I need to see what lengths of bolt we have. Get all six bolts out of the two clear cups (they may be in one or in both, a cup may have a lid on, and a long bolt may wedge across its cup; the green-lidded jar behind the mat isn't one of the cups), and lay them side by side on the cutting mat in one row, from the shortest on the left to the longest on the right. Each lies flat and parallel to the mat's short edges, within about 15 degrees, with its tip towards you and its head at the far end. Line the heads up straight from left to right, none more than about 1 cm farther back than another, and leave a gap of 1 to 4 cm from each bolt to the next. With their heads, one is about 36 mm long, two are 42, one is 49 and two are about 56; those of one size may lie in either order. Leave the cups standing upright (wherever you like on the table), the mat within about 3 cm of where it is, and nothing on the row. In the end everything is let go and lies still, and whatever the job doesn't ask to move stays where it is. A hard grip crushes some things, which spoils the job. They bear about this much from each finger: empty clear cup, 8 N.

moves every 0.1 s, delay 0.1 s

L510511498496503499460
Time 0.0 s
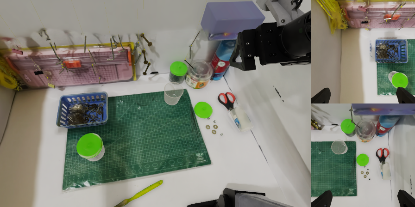C559 R557565319494588548599498517092 L420565297492587548599501515092

L520523495493506499460
L526531493491508499460
L528531492491509499469
L527525491493508501478
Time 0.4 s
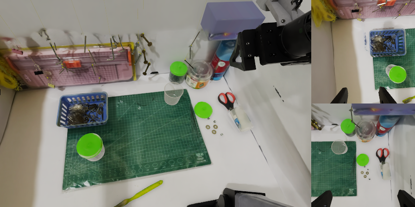C559 R557565319494588548599498517092 L426574296498592539600499508037

L526522492494507501493
L526524491493507502500
L525526491493507502500
L524526491493507502500
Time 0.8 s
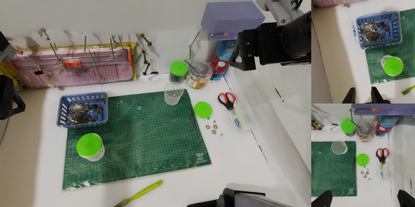C559 R557565319494588548599498517092 L437585293502596528600499496023

L525527491493507502500
L525527492493507502500
L525527493493506502500
L525529493492506503500
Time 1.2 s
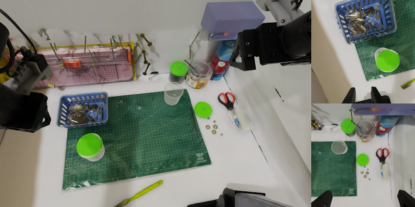C559 R557565319494588548599498517092 L446594291504598519599499485023

L524531494491506503500
L522532494490506503500
L514523495492504503500
L512518495494503503500
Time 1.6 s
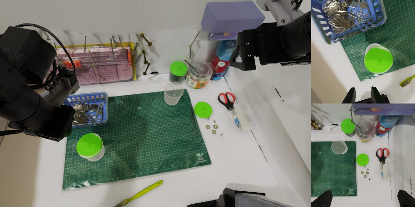C559 R557565319494588548599498517092 L453602289504599510598499478023

L510516495495503503500
L510517494494503503500
L508517494494502503500
L507514494494502503500
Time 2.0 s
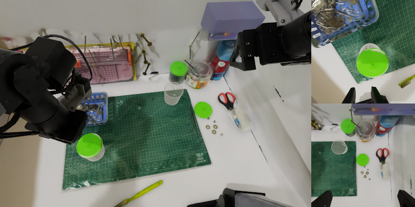C559 R557565319494588548599498517092 L457607289503600506596499474023

L505512494495501503500
L504510494495501503500
L503510493495501503500
L503510493495501503500
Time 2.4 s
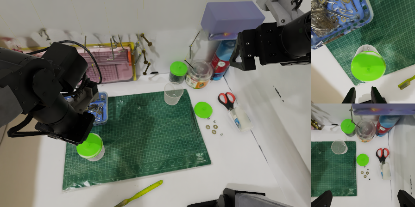C559 R557565319494588548599498517092 L460609289502600504596499472023

L503510492495501503500
L501508493496501502500
L499506493496500502500
L498504494497500502500
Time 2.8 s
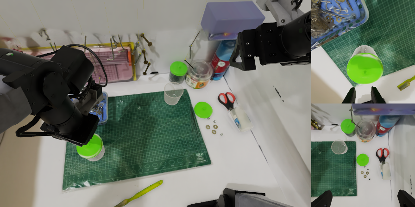C559 R557565319494588548599498517092 L461611289502600502595499470023

L498504494497500502500
L498504493497500502500
L498504493496500502500
L498503494497500502500
L498502495497500502500
L498501495
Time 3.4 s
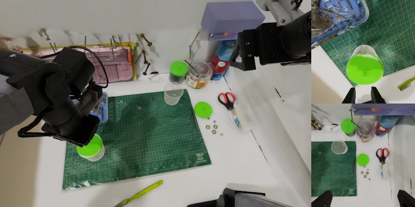C559 R557565319494588548599498517092 L461612288501600502595499470023

L498501495
L498500495
L498500496
L499500497
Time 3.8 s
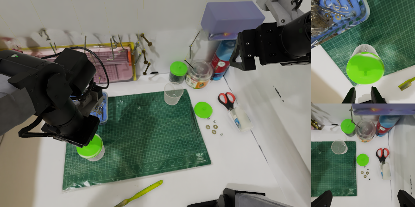C559 R557565319494588548599498517092 L461612288500600500596500470023

L499500498
hold
hold
hold
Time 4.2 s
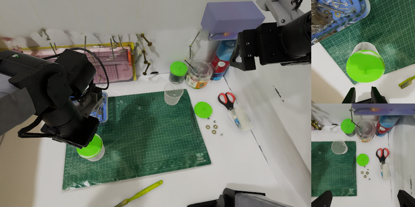C559 R557565319494588548599498517092 L461612287500600499596500470023

hold
L501506501
L502511502
L503515503
L505515507
L505511510504500498500
L505509511505500498500
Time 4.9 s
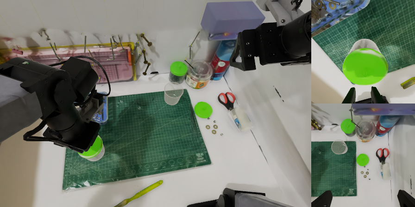C559 R557565319494588548599498517092 L460617285498600495595500470023

L505509511505500498500
L504510510505500498500
L504510510505500498500
L504507510504500498500
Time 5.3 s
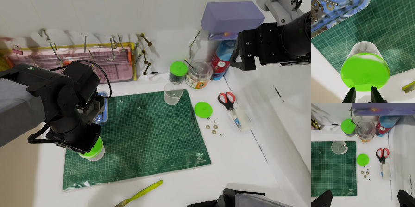C559 R557565319494588548599498517092 L460620285499600496595500470023

L505503511505500498500
L505502511504500498500
L504501510504500498500
L504501509504500499500
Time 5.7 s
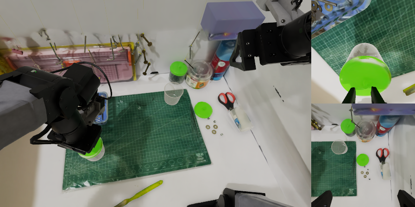C559 R557565319494588548599498517092 L460620285499600496595500470023

L504500509504500498500
L504500507504500499500
L503500505
L502500503
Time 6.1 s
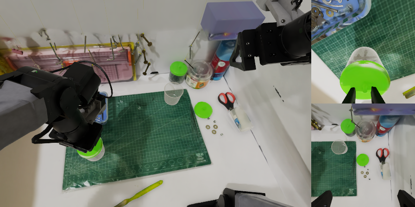C559 R557565319494588548599498517092 L461620287500600499595500470023

hold
hold
hold
hold
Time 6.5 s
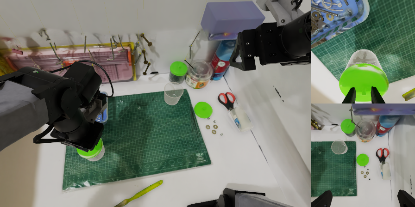C559 R557565319494588548599498517092 L462621288500600500595500470023

L499500499499500500477
L499500499500500500477
L499500499500500500492
hold
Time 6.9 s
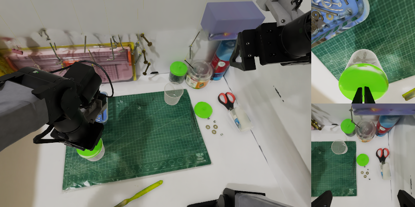C559 R557565319494588548599498517092 L462621288500600500595500470005

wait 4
L499486499
L499473499
L500474500
L500477501
L500484499
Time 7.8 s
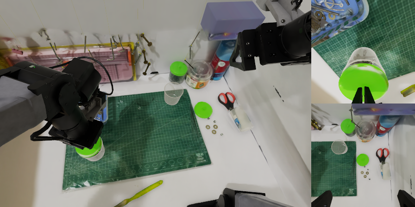C559 R557565319494588548599498517092 L462618288500600499595500470005

L499487499
L500487500
L500487502
L501488502
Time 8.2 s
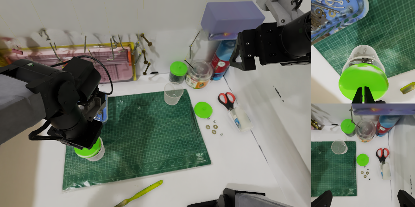C559 R557565319494588548599498517092 L462616287499600499595500470005

L500492501
L500496500
hold
hold
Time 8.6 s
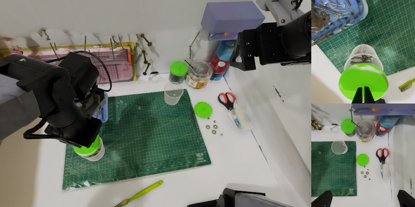C559 R557565319494588548599498517092 L462614287500600500595500470005

hold
hold
L487501493500497500497
L475502486500493500497
L467503479500491500497
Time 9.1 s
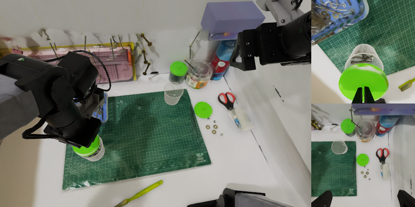C559 R557565319494588548599498517092 L459613287500600502596500473005

L463512472498491500497
L464518470496492501497
L468521473496494501497
L470524476497495500497
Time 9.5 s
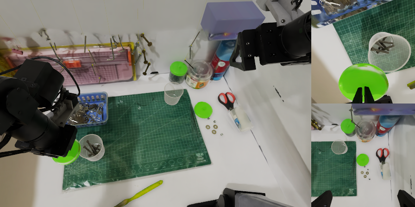C559 R557565319494588548599498517092 L447615280500600501599500486005

L471528478498495500497
L471530481499495500497
L474533485501496500497
L478532490502497500497
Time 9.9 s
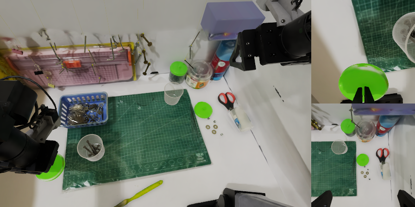C559 R557565319494588548599498517092 L439621272500600498600500494005

L481530493503498500497
L486524497503500500497
L490523500503501500497
L493521501503501500497
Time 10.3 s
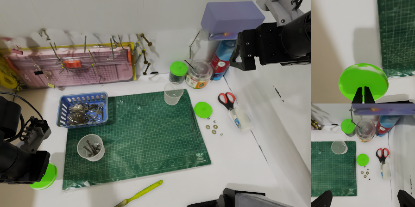C559 R557565319494588548599498517092 L432628269500600498600500499005

L495521500
L496520499
L497519499
L497519499
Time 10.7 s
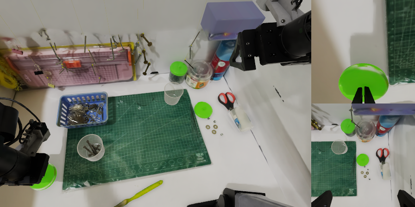C559 R557565319494588548599498517092 L431631269500600500600500499005

L497519498500500500497
L497520497
L499517497
L499515497
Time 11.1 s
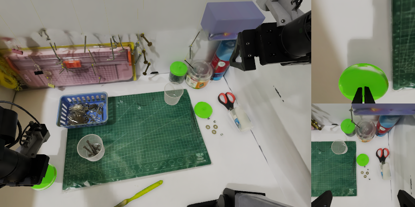C559 R557565319494588548599498517092 L430633269500600501600500499005

L500512497
L500512496
L500512495
L500512496
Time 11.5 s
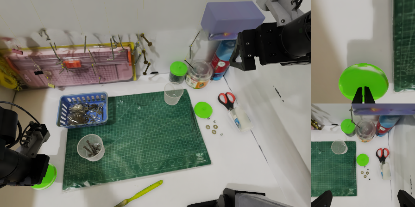C559 R557565319494588548599498517092 L430634269499600501600501499005

L501510496
L500506499
L500502501
hold
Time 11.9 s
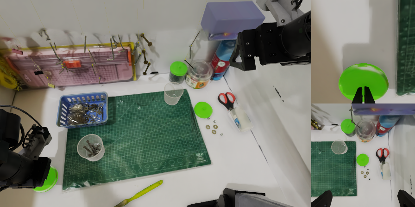C559 R557565319494588548599498517092 L430636268500600500600500499005

hold
hold
hold
L500498500500500499540
L500495501500500499540
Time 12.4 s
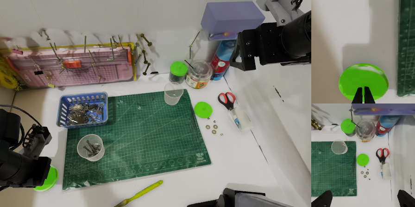C559 R557565319494588548599498517092 L430636268500600500600500499017

L500491502500500499540
L500486503500500499540
L500480503500500499539
L500475503500500500520
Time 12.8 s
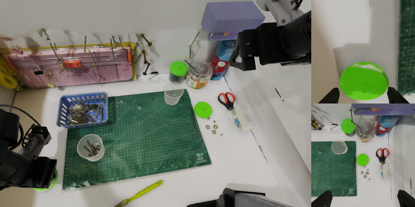C559 R557565319494588548599498517092 L429635269500600500600500499084

L505474504497507500500
L510476505494514501500
L514478506491520502500
L515482504488523502500
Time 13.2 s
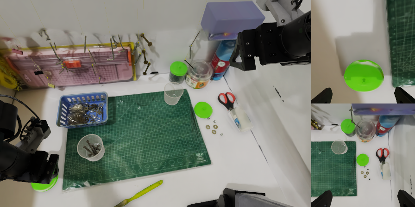C559 R557565319494588548599498517092 L430630271499600499600501492088

L514484502487523502500
L512483502488523503500
L512483502488524504500
L512484502488524505500
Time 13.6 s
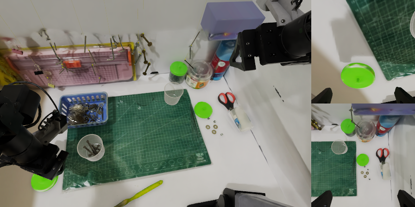C559 R557565319494588548599498517092 L436627275495599489594501465088

L512485502488525506500
L511486501488525506500
L510485501488525507500
L510485501488525508500
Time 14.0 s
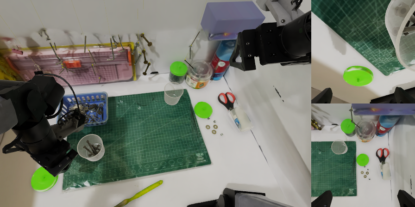C559 R557565319494588548599498517092 L440625278486597483582502443088

L509485502488525508500
L509486501489524509500
L508486501490524510500
L508486501490525511500
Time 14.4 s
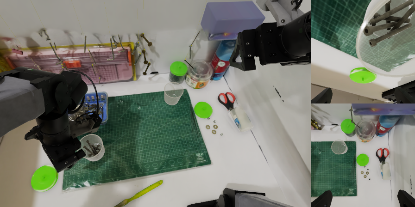C559 R557565319494588548599498517092 L445623281474595481565502424088

L508486503490525512500
L507486504491525512500
L506486504491525513500
L506485503492525513500
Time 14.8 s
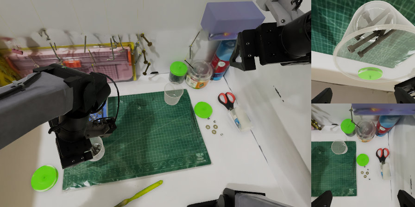C559 R557565319494588548599498517092 L448623284463591483546503411088

L506486504493525514500
L506487505494525514500
L505488505495523514500
L503488505495521513500
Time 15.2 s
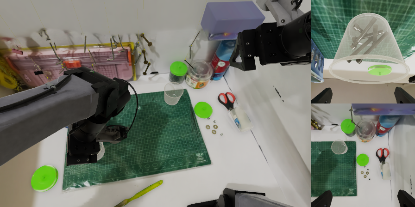C559 R557565319494588548599498517092 L452622286451587491523503403088

L502488504496518512500
L499489503496513510500
L500489503497512509500
L502489504497513509500
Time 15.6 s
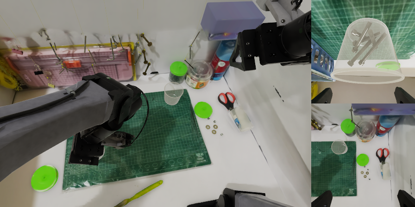C559 R557565319494588548599498517092 L454621288444583498507503400088

L504490505497514510500
L504490505497514509500
L502491504498510507500
L500490502499506505500
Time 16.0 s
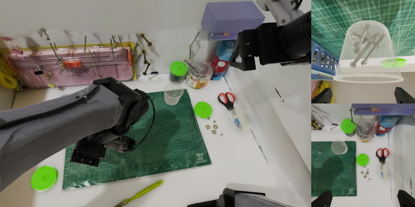C559 R557565319494588548599498517092 L456621289439579504494501400088

L499491502499504504500
L499491501499503504500
L500492501499502504500
L500492501499502504500
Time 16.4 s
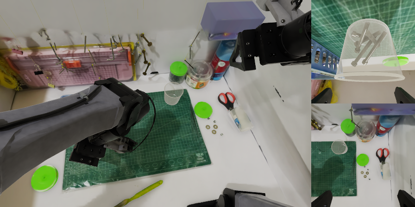C559 R557565319494588548599498517092 L456621290438578506492501400088

L499493499499502503500
L497494497498501503500
L497496496498500503500
L498497497
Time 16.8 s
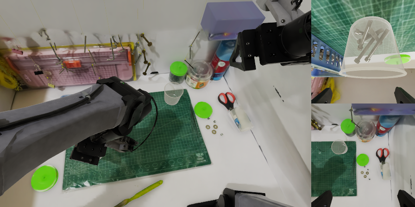C559 R557565319494588548599498517092 L456619290437577506491501400088

L499499499
L500500499
hold
hold
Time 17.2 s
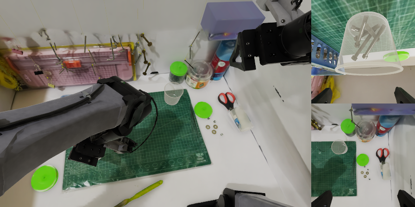C559 R557565319494588548599498517092 L455619289436576506490499400088

hold
L502509499
L503517497
L504522496
L503521496
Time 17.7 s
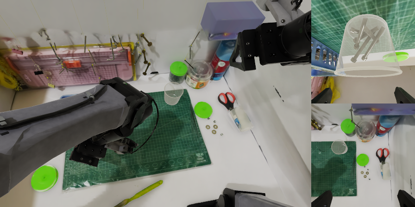C559 R557565319494588548599498517092 L456620289435576505490498401088

L502521498
L501520499502499497500
L501520499501499497500
L501520499
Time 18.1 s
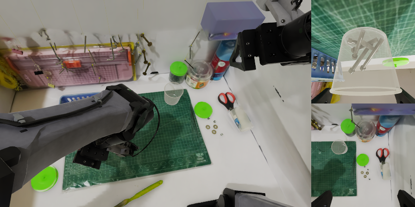C559 R557565319494588548599498517092 L456624289434575506490499401088

L501519499
L500520498
L500518498
L500515498
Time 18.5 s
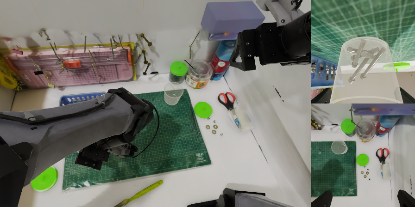C559 R557565319494588548599498517092 L456627289435575506490499401088

L501513499
L500511498
L500510497
L499510497
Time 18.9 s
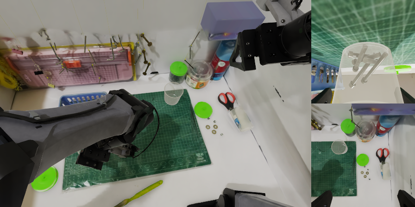C559 R557565319494588548599498517092 L457628289435576506490499401088

L499510497
L500508498
L501505499
L501503499
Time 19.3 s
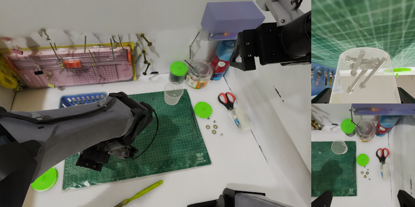C559 R557565319494588548599498517092 L456630289436576506490500400088

L500502499
hold
hold
hold
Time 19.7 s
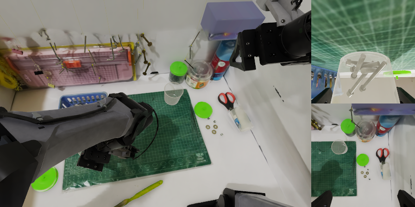C559 R557565319494588548599498517092 L457630288436577506490500400088

hold
L500499499500500501476
L500499499500500501476
L500499499500500501487
